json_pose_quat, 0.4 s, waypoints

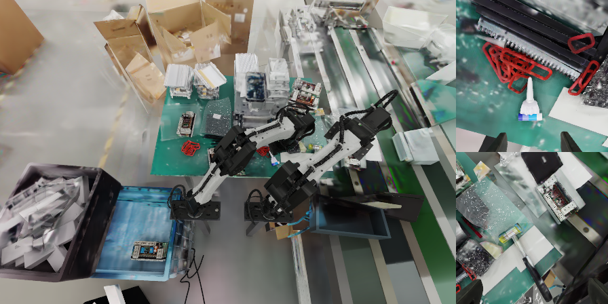R 215 -410 239, 41 -38 -83, -68 -74 0, 94. L 255 -191 92, 17 2 -99, 38 -92 5, 46. Camera -185 36 905, 46 -1 -89, 2 -100 2
{"right": {"position": [0.215, -0.410, 0.239], "rotation": [0.106, 0.892, -0.347, 0.271], "gripper": 0.094}, "left": {"position": [0.255, -0.191, 0.092], "rotation": [0.008, 0.977, 0.194, 0.084], "gripper": 0.046}}

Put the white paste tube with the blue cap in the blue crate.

{"right": {"position": [0.215, -0.410, 0.240]}, "left": {"position": [0.252, -0.193, 0.055], "rotation": [-0.023, 0.977, 0.190, 0.099]}}
